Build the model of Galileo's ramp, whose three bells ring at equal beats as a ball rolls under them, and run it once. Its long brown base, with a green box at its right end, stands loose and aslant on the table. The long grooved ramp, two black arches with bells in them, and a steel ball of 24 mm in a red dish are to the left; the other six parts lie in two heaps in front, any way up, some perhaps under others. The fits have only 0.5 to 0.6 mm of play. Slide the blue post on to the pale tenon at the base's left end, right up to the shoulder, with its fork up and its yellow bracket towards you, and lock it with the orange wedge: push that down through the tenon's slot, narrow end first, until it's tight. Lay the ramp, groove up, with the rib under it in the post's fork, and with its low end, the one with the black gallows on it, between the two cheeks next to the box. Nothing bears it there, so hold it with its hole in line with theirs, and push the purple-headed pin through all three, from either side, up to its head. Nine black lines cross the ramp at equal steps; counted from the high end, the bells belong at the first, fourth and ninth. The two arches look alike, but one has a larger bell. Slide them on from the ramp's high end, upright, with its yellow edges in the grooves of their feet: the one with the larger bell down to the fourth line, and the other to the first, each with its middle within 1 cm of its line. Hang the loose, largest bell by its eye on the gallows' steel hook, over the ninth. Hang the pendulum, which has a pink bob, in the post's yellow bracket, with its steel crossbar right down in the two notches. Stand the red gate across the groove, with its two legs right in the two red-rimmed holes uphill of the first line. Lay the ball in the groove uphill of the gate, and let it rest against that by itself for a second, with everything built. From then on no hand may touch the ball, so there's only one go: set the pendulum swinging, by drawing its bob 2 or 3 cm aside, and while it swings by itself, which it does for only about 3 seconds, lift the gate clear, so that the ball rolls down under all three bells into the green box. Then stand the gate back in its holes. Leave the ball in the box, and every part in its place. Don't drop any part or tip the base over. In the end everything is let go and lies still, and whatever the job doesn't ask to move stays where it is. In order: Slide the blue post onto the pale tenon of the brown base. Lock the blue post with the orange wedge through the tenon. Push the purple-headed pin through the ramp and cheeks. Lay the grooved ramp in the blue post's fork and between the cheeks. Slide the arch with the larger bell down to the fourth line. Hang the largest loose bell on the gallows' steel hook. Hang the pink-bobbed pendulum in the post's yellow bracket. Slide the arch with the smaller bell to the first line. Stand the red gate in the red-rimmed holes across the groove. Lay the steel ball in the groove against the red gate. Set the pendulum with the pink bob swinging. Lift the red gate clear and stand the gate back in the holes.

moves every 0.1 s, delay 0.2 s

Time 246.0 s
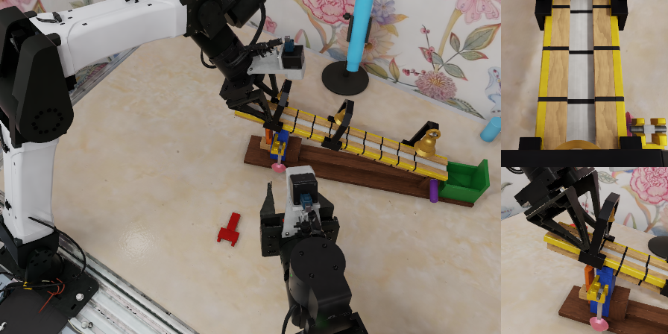C556 R512630331489513599599499511052 L509640379556582486476500403059

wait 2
L488491500497499502500
L478482500496498504500
L470472497496495506500
L464467494497492508500
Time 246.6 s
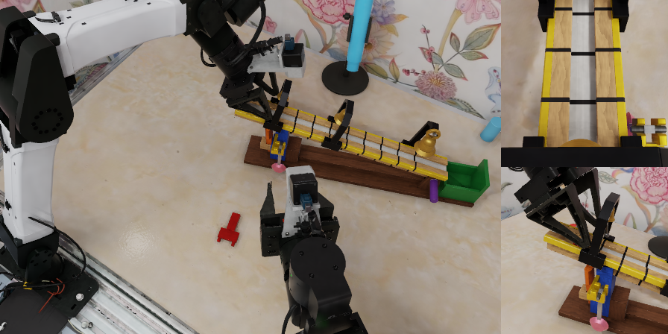C556 R512630331489513599599499511052 L508638379556582486477499403059

L461469481496488510491
L461467470495485512491
L468472471495487509495
L468481468493484512500
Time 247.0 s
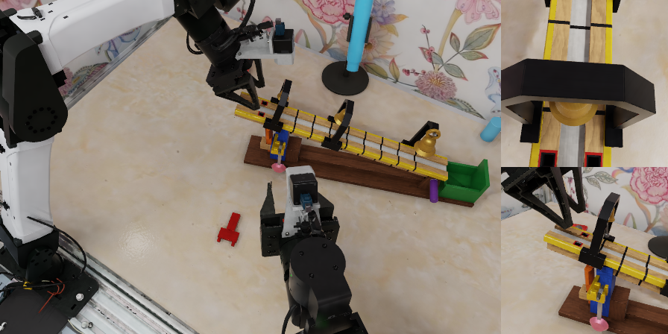C556 R512630331489513599599499511052 L500630377550586489487495401051

L468490466491482514500
L467496463490478517500
L466496463490477517500
L468497465491476517500
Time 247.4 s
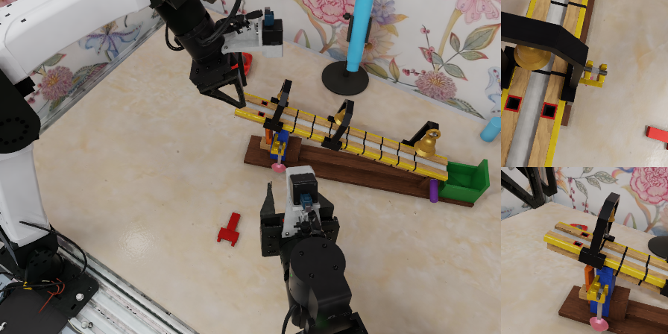C556 R512630331489513599599499511052 L493625369543590491503489401051

L469500467491475517500
L472505469491474517491
L473508469490474517491
L476510471491474517495
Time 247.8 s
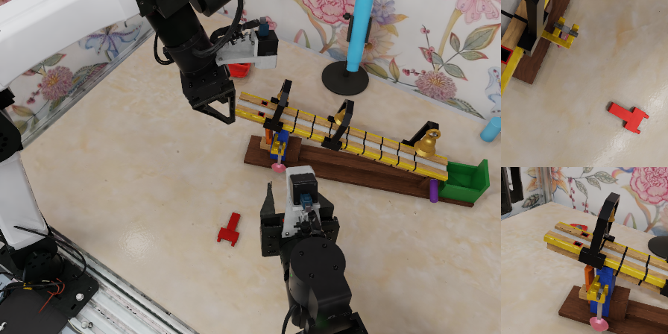C556 R512630331489513599599499511052 L488624359532594492525483405047

L478512473491474517500
L482515474491474516500
L484519475491474516500
L487524476491475516500
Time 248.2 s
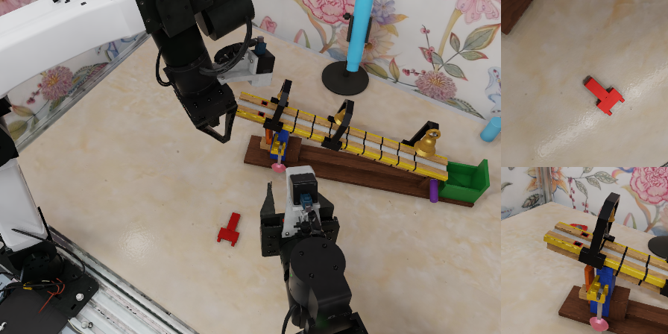C556 R512630331489513599599499511052 L486627351521597489549480415042

L489527477490475517500
L493533479490475518500
L496538480490475518500
L499543481489475519500
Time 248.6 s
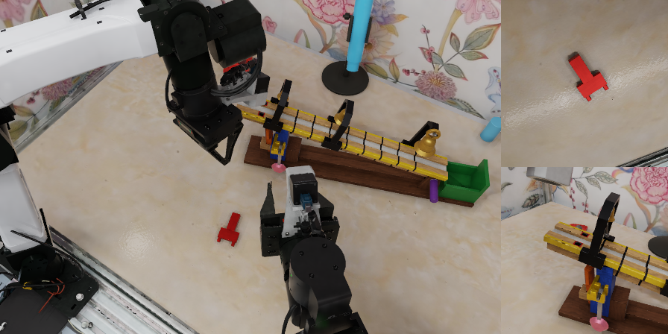C556 R512630331489513599599499511052 L485634344512598485569481430042

L502544481490475517500
L501531487492481512500
L500528488493484511500
L499525490494486510500
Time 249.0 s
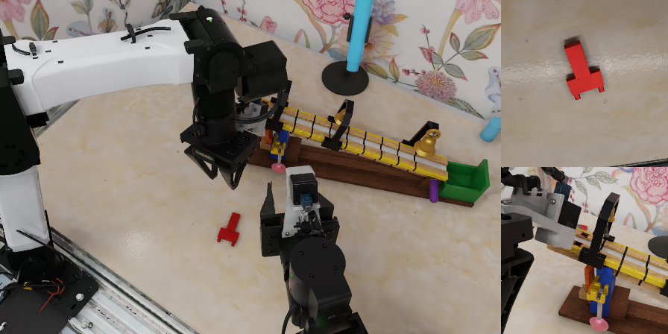C556 R512630331489513599599499511052 L487647339501597477585487448042

L498527489494487511500
L496526489494489511500
L494520490495492510500
L493516491496493509500
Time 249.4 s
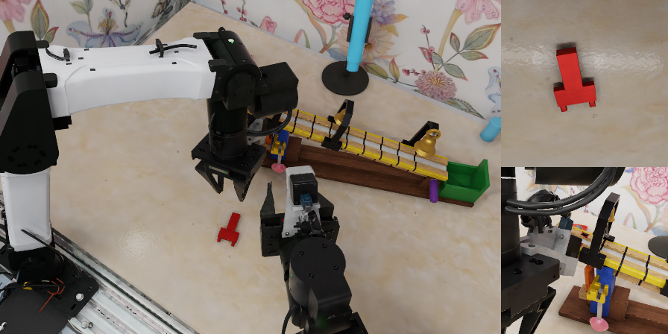C556 R512630331489513599599499511052 L490653338498596474591491459042

L492514492496495508500
L491514492496496508500
L491514493496496508500
L490514492496496509500
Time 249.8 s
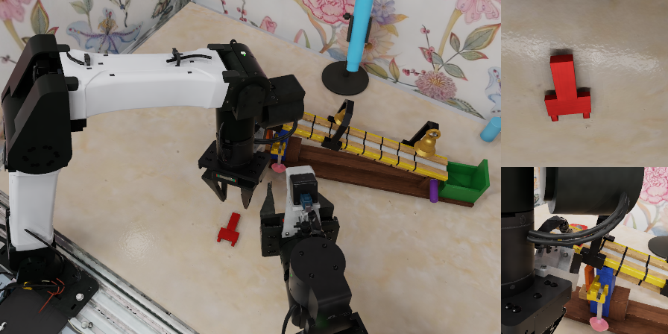C556 R512630331489513599599499511052 L491657337496596472593493465042

L490514492496497509500
L489512492496497508500
L489508493497498507500
L489505494497499506500
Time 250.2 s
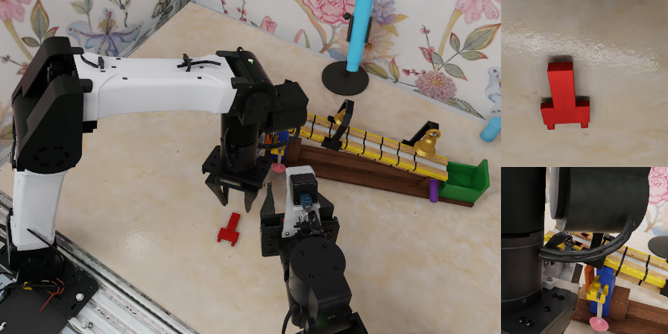C556 R512630331489513599599499511052 L492660337494595470594496468042

L488504494497499506500
L488504494497500506500
L488504494497500506500
L488504494497500506500
L489503494498500505500
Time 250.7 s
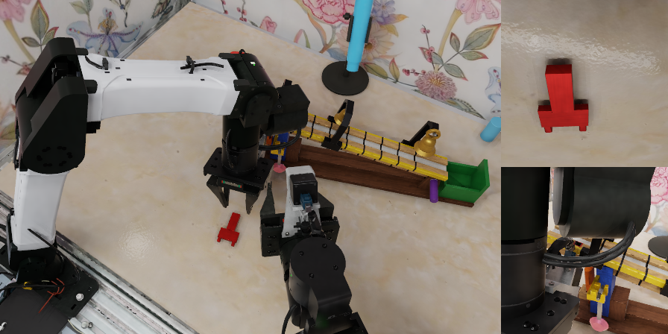C556 R512630331489513599599499511052 L492660336494595470595496468042

L492501496498500503500
L496500498
L499498499
hold
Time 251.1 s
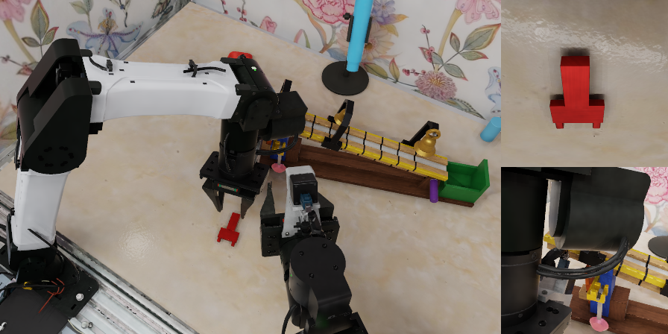C556 R512630331489513599599499511052 L489661335490594467595500469042

hold
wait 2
L492503502502500498500
L484507503502501496500
L473511503502500497500
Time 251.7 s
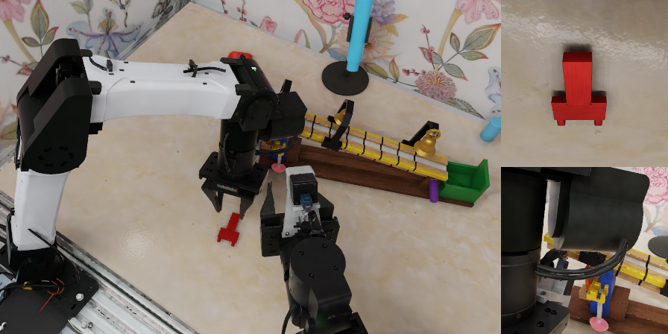C556 R512630331489513599599499511052 L488662334488594467595501469042

L472510505502499497500
L483505508502499495500
L510505514503500494500
L532504518504502492500
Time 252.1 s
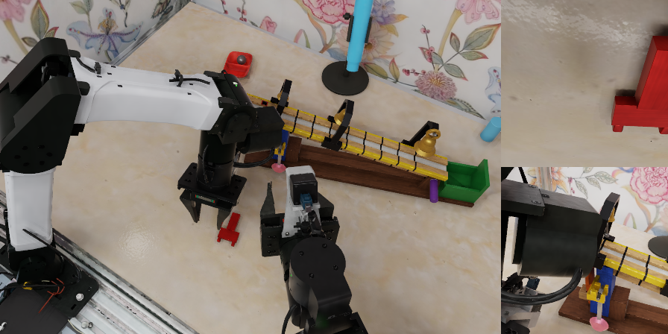C556 R512630331489513599599499511052 L476667332484592464595505471042

L540504519504502492500
L538510516503502493500
L529512513503502495500
L525512510503502495500
